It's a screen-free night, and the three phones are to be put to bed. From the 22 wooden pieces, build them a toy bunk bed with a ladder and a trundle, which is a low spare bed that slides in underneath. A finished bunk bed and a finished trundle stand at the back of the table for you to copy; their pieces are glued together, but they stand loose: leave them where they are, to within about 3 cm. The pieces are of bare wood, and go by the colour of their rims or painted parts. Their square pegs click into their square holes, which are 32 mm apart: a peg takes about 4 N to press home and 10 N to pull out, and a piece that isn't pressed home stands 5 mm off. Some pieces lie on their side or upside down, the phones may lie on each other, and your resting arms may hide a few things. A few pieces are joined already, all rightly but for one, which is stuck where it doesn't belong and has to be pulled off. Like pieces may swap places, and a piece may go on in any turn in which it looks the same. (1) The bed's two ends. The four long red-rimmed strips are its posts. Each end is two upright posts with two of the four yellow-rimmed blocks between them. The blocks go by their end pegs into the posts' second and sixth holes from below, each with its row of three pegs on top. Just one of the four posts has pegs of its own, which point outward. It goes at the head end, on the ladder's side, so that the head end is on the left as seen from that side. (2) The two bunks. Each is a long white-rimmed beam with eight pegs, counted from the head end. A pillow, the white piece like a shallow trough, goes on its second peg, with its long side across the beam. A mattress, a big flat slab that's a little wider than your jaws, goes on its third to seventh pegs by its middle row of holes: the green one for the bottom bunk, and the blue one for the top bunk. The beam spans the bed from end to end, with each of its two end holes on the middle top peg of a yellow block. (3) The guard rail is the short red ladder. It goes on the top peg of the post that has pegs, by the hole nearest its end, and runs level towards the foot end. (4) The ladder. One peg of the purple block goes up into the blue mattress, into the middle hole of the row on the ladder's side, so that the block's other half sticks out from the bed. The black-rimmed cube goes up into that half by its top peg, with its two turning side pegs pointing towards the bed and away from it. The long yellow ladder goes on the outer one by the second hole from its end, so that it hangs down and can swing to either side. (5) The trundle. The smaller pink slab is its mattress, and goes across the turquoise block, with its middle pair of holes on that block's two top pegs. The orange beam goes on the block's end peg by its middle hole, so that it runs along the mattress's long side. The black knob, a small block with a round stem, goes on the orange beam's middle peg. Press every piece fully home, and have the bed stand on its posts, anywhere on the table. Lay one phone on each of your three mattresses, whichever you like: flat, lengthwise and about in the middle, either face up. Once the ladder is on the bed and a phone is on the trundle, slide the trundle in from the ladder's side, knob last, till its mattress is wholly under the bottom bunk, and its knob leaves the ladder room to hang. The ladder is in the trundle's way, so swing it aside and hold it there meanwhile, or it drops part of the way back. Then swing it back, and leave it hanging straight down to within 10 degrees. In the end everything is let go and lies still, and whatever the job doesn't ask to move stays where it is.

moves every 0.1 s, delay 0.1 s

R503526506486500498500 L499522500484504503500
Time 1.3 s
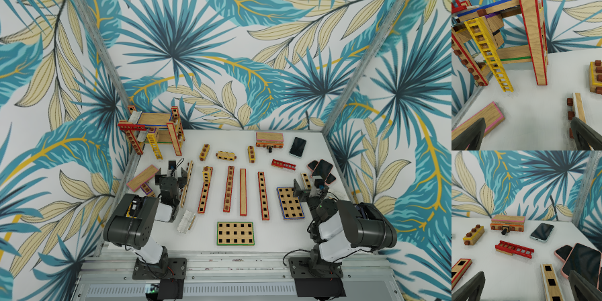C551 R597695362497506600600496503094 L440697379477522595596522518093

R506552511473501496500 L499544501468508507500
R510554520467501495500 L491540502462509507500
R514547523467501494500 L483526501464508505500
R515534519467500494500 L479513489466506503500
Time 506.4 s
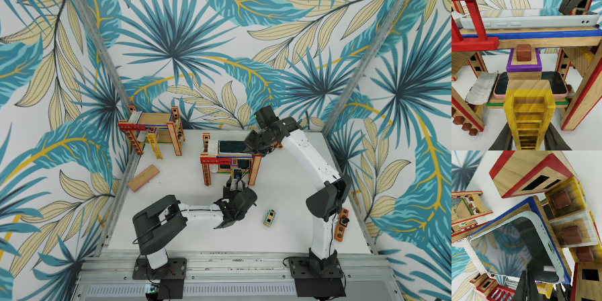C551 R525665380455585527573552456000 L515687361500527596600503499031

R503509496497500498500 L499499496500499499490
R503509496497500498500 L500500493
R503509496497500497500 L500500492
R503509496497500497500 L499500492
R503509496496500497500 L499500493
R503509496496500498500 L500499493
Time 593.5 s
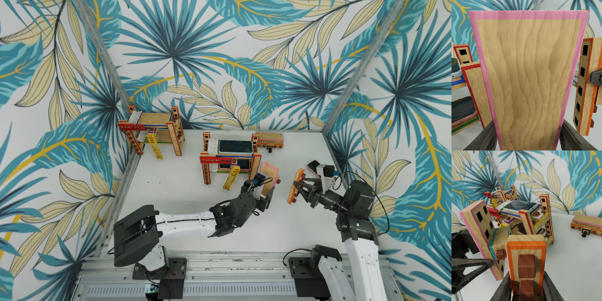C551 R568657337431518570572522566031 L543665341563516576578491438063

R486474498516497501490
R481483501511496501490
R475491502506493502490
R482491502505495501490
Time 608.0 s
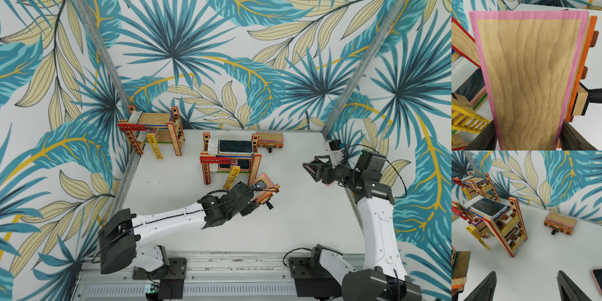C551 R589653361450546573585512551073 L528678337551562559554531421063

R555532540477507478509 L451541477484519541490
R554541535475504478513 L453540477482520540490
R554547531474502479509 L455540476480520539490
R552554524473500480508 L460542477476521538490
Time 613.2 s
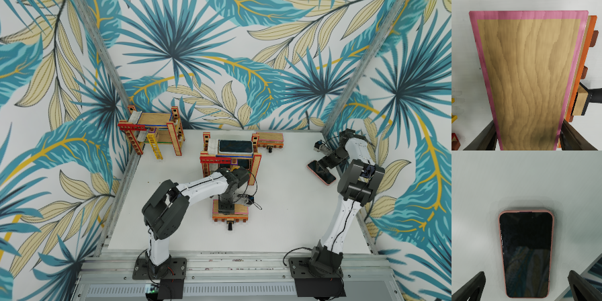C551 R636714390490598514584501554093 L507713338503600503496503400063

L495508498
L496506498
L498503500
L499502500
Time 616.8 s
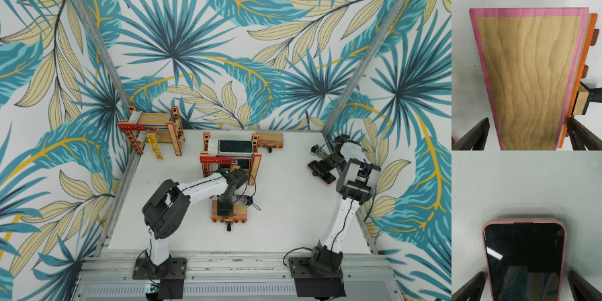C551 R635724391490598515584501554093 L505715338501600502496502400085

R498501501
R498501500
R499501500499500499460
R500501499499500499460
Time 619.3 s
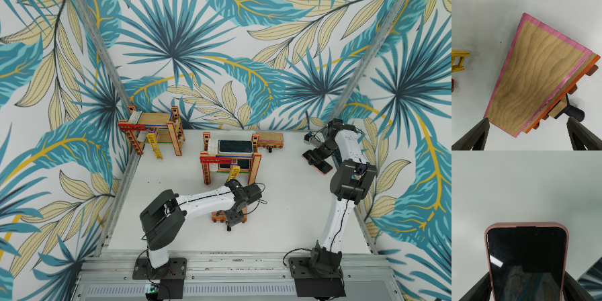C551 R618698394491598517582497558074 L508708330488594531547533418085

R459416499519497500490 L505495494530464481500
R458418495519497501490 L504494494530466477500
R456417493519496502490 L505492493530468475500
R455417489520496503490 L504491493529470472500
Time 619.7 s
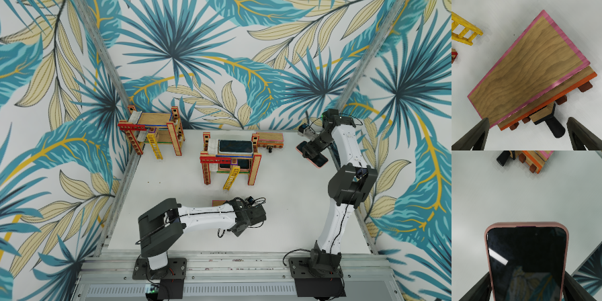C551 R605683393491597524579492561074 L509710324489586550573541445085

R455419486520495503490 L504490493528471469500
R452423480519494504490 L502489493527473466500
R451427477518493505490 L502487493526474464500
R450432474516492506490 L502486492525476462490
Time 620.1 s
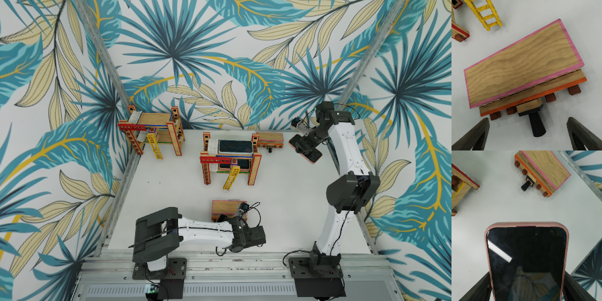C551 R590668389487594533574487566074 L509711318497575566592528473085

R450436471515491506490 L502485492523478460490
R449440468514489507490 L499486491521480459483
R449442464514488508490 L497486491520481458489
R449445461513486508490 L497487489517485459483
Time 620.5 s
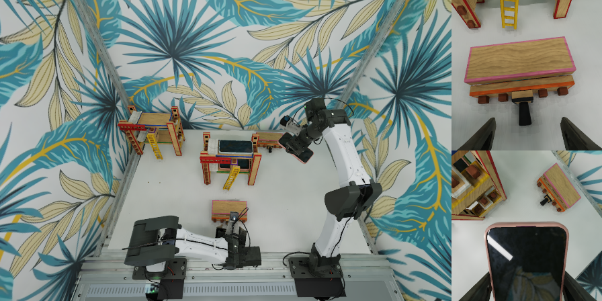C551 R574659381482592534566486574074 L509711313507562578600498492065

R449449458512485509490 L498489487515489461488
R449457455509484509490 L500494488511493467486
R450463453507483509490 L503498490509496472492
R452470451505483508490 L497509498507497484479
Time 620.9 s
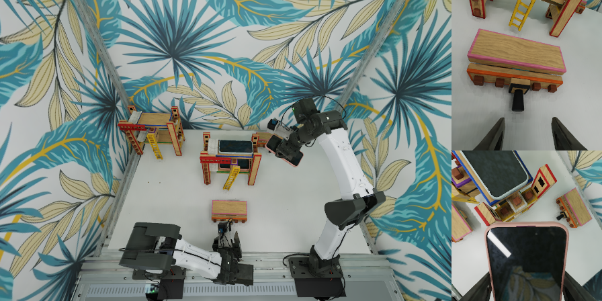C551 R557652370473590533553485583074 L510712307519552583595468498047

R454474449503482507490 L488520505507498496483
R455478449503482507490 L487517507506498501491
R456481450502482507490 L490507506506499501500
R456486452502483507490 L496497504505499498500
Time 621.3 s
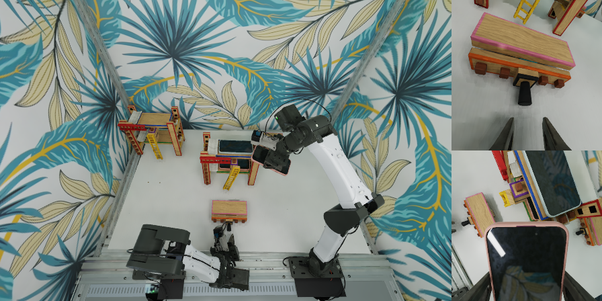C551 R542652355468592523535489593074 L508718307519550584594466499031

R455490455502483507490 L496495504505499499500
R454500461502485506490 L494496505505499500500
R453507469502486505490 L494496505505499500500
R454516482502490504490 L494497504504500501500
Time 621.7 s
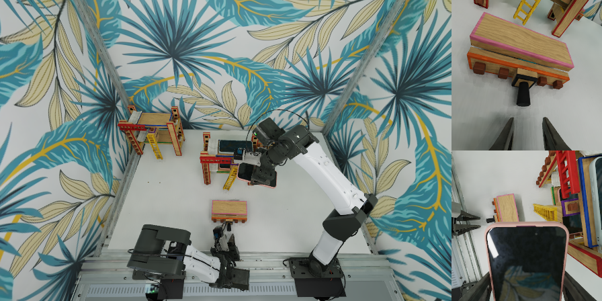C551 R527658341468594511516494599074 L508717308519548585593464499031

R456525493502492502490 L495498502503500501500
R459537504502496500490 L498498501
R462544509502498498490
R465544508503499499490
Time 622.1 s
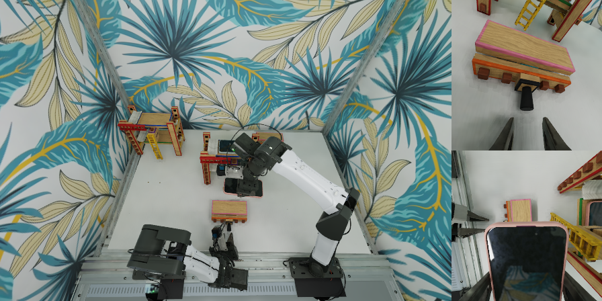C551 R516673338475597504508498600074 L507717308519546587594465498031

R465541507503499501490
R468541502503498501490
R470542499503498501490
R475538499503498503490
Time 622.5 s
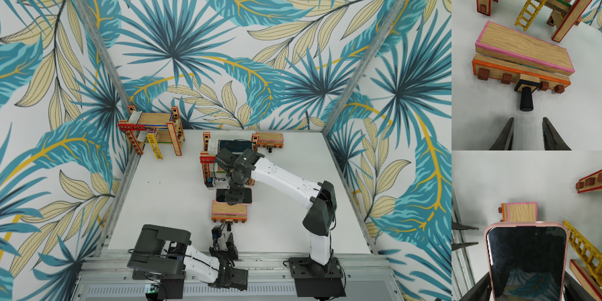C551 R509692338484599501505500600074 L507717308519546587594465498031

R478533500503498505490
R490527500502500504490
R499524499501500503490
R499511500501500504490
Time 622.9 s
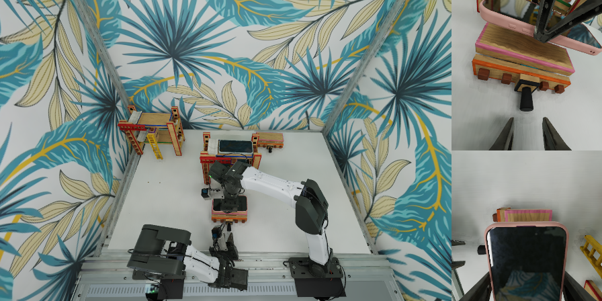C551 R508706336488599499503501600074 L507717308519546587594465498031

R496500501502500505490
R492491504503500507490
R492489504503500507490
R494489503502500506490
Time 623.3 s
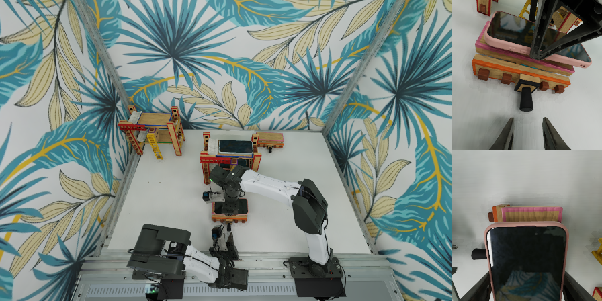C551 R508709336489599499503502600074 L507717308519546587594465498031

R495489502502500505490
R496488502502500505490
R497488501502500505490
R498489501501500504490
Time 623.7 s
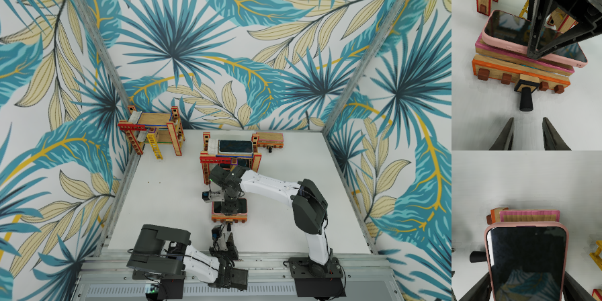C551 R508709336488599500503501600074 L507717308519546587594465498031

R498489501501500504490
R498492501
R499496500
hold
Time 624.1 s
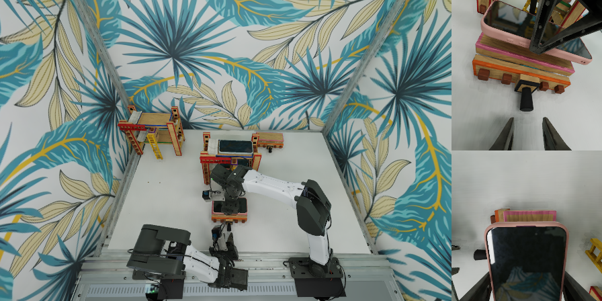C551 R507706336485599500503500600074 L507717308519546587594465498031

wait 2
R497504502500500501490
R494507503501501502490
R495507503
R497511501
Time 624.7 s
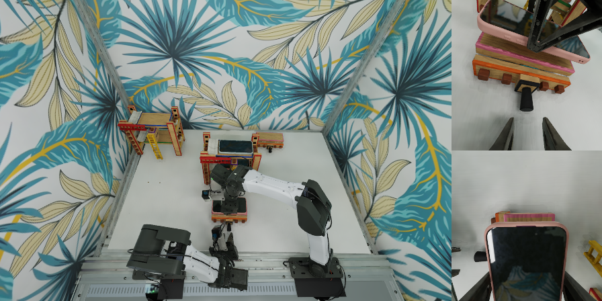C551 R506707336483598501503499600074 L507717308519546587594465498031

R499512501
R499512501
R500512500
R501513499499501499490
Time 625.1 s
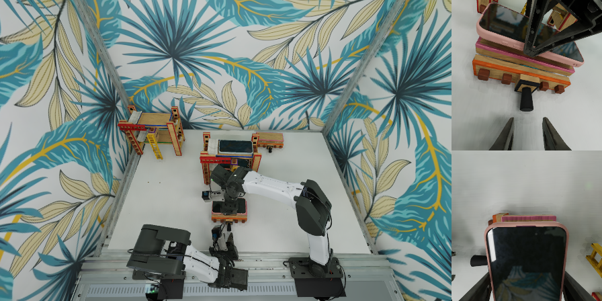C551 R506709336482598502503499600074 L507717308519546587594465498031

R502514498498501498490
R502512499
R501510500
R501510499
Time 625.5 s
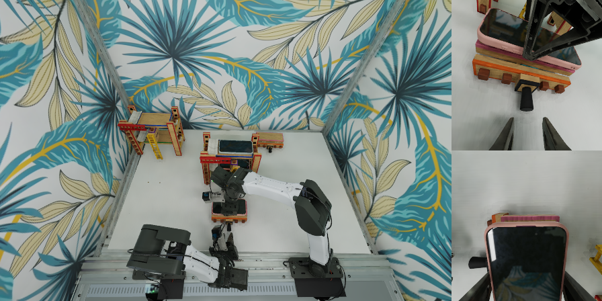C551 R506710336482598501503499600074 L507717308519546587594465498031

R501509499
R501509499
R501509499
R501509499
R501508499
R501506499
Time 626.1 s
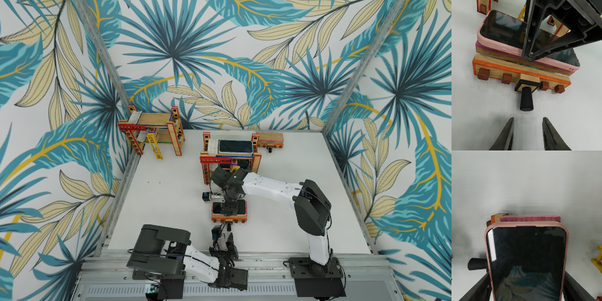C551 R506712336483598501504500600074 L507717308519546587594465498031

R501504499
hold
hold
hold
R501500500500499499520
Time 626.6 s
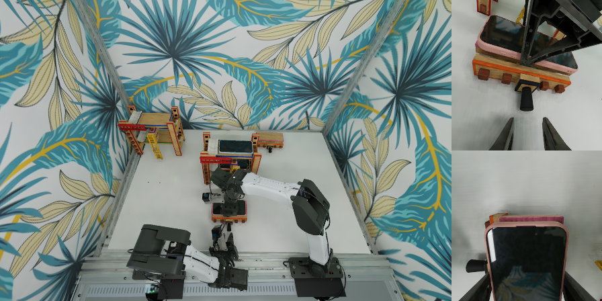C551 R506712336483599500504501600074 L507717308519546587594465498031

R501500500500499500520
R501501500500499500518
hold
hold
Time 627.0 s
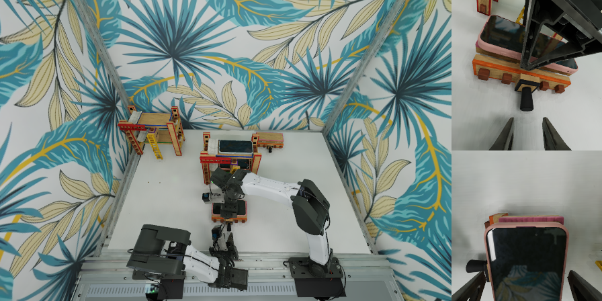C551 R506713335483599500504501600092 L507717308519546587594465498031

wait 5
R505486498499500498500
R511474496497499495500
R512460498499499498500
R510450502502499501500
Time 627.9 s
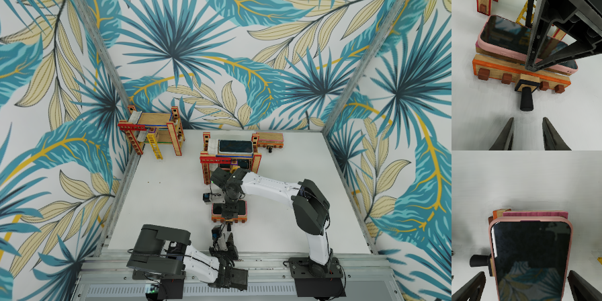C551 R508709335486599498503502600092 L507717308519546587594465498031

R516445502505500506500
R519437503509501509500
R526433499513500515500
R533437493516498517500
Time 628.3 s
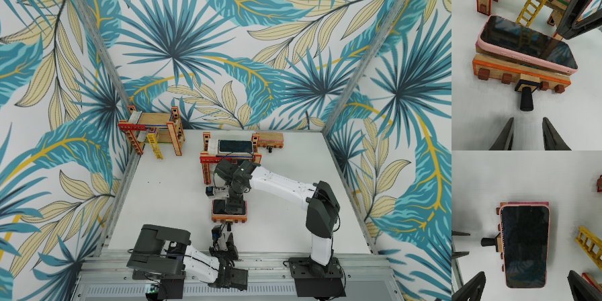C551 R512694336478597505503496600092 L507717308519546587594465498031

R533445504522499521500
R526447521527500525500
R515453540532502527500
R508457551535503526500
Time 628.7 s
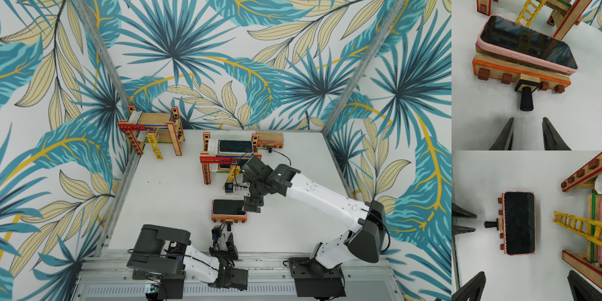C551 R526680337460588524507477597092 L507717308519546587594465498031

R505462549535504523500
R507462546534504521500
R508462541531505519484
R509461538529506516484
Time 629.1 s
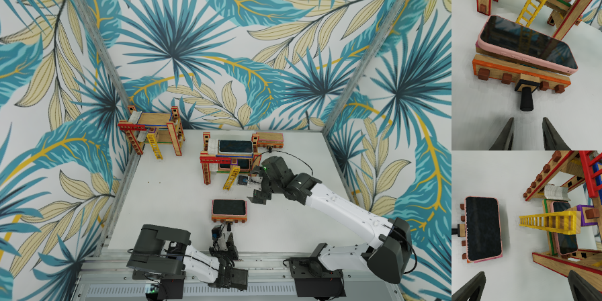C551 R531677348449571548517454587086 L507717308519546587594465498031

R502468534523505513460
R496476531518504511468
R489491525512503507460
R484506519506501503460
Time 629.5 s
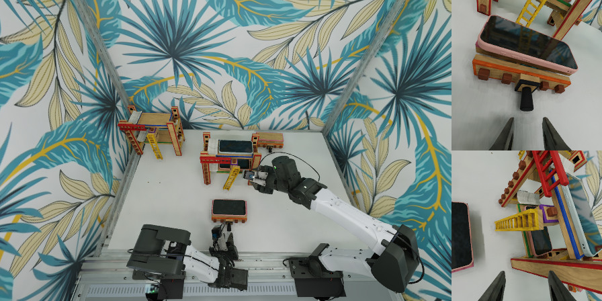C551 R532674356445559559524443579036 L507717308519546587594465498031

R487507513503501502465
R493499510504502502485
R496488507505502503500
R496485506506501503500
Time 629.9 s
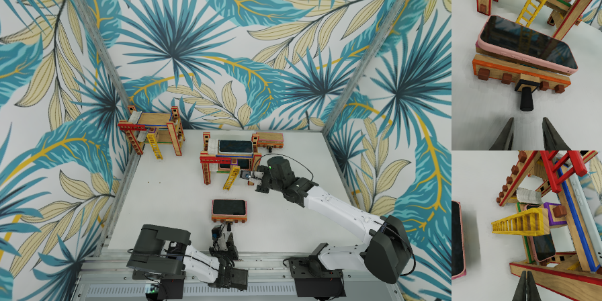C551 R530679359446560559524444579000 L507717308519546587594465498031

R496486505505501503500
R496486505505501503500
R497488505504501503500
R497490503503501502500
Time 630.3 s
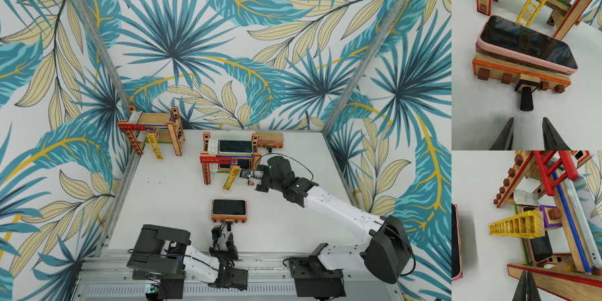C551 R530678359446558560525443578000 L507717308519546587594465498031

R498492502503501502500
R499493501
R500494501
R500496500
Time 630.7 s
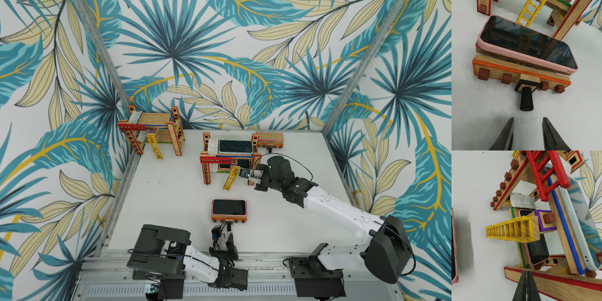C551 R529677360445557562525441577000 L507717308519546587594465498031

R501497500
R500497500
R500498500
hold
hold
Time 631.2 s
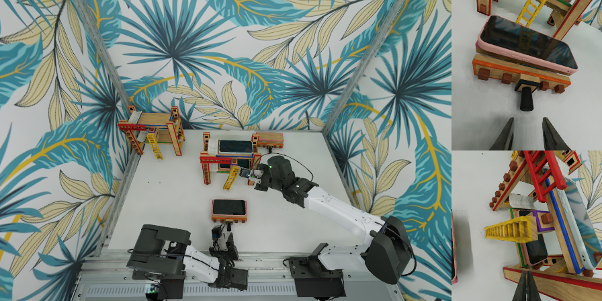C551 R529676360445556562526441576000 L507717308519546587594465498031

hold
R496500503
R492501507501499502500
R489503509
R487508511
R488514510497499499500
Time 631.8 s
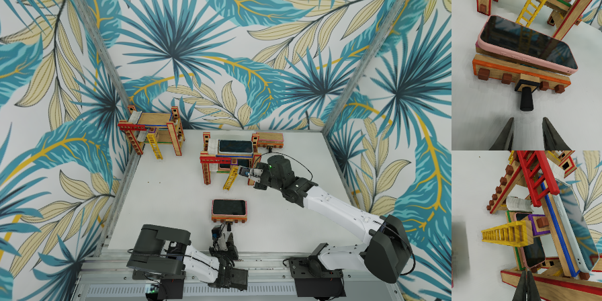C551 R528676362444554563527440575000 L507717308519546587594465498031

R489516510497500498500
R488512506497500498500
R486509503497500499500
R485504501
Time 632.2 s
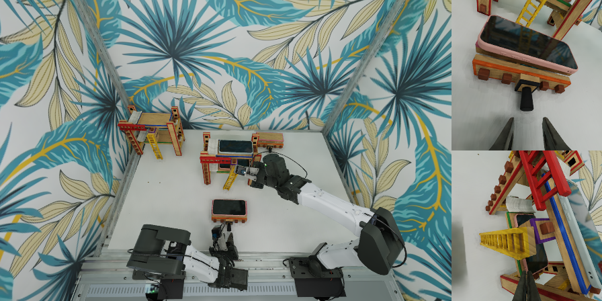C551 R525678364445555562526441576000 L507717308519546587594465498031

R486502502
R486501502
R487503502498500498500
R487506501497500497500
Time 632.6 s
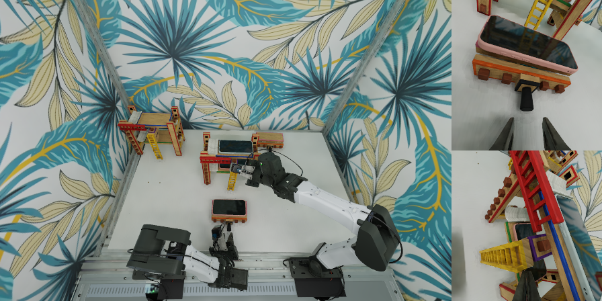C551 R520674365443553563528440575000 L507717308519546587594465498031

R487508501497501497500
R486510501497501497500
R485512501497501497500
R486515502497501497500
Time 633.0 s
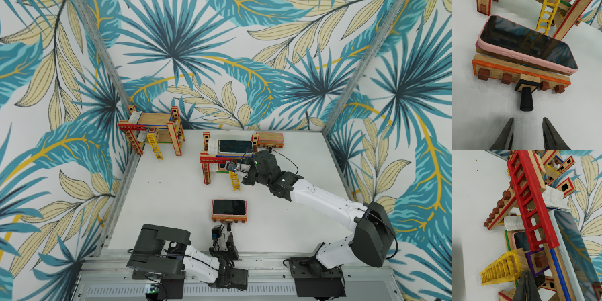C551 R515672365443552563528440575000 L507717308519546587594465498031

R488515502497501497500
R490516502497500497500
R491515501497500497500
R491515501497500497500
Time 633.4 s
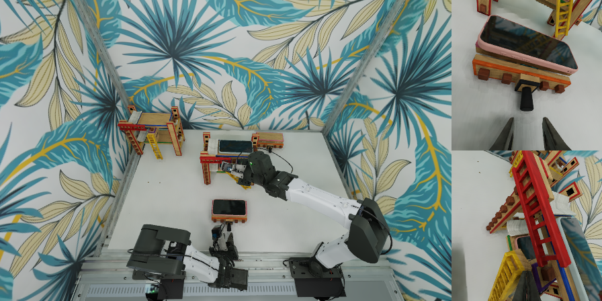C551 R512674365443553562527441576000 L507717308519546587594465498031

R490515500497499497500
R491516500497499497500
R494515500498500497500
R496513501498500497500
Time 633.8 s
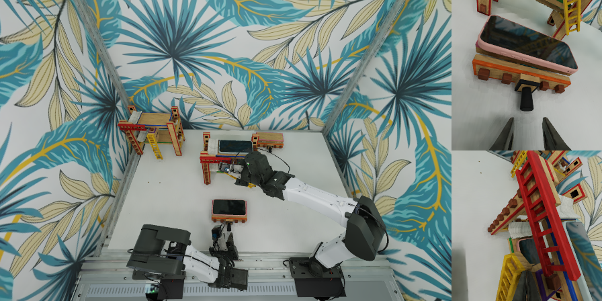C551 R510675364443554562526441576000 L507717308519546587594465498031

R497512501498500498500
R498512502498500498500
R498512501498500498500
R498512502498500498500
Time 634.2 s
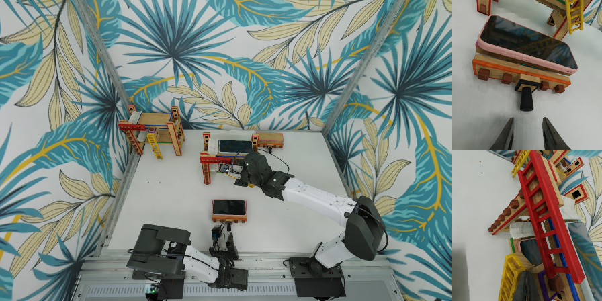C551 R510675364443554562526441576000 L507717308519546587594465498031

R498511501
R499507501
R500502500
hold
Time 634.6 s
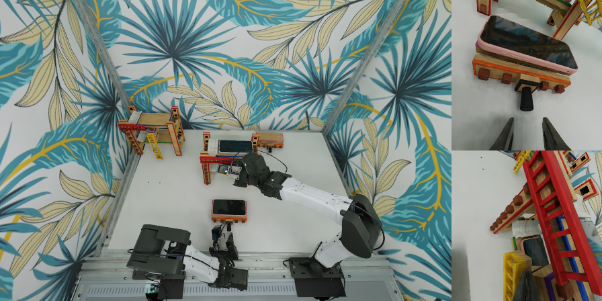C551 R509678365444556561525442577000 L507717308519546587594465498031

hold
hold
L508502505500502498500
L516504510500504496500
L515504509500504496500
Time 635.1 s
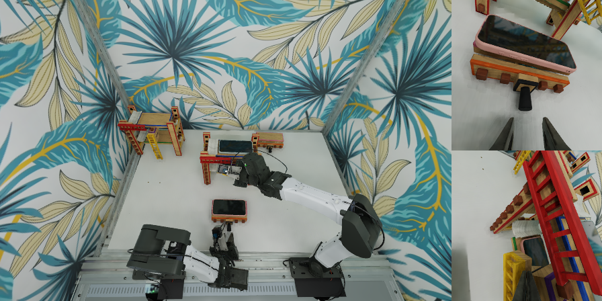C551 R509678365444556561525442577000 L508717309521546587593464497031

L512506512499503497500
L511507512499502498500
L507508512
L502509510
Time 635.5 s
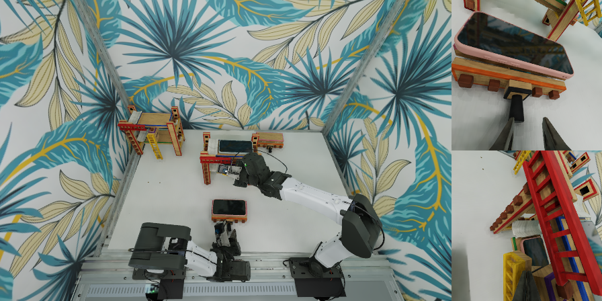C551 R509678365444556561525442577000 L511717313523545586592462496031

L498511508500500502500
L494512508500499503500
L493513508499498504500
L491514509499498504500
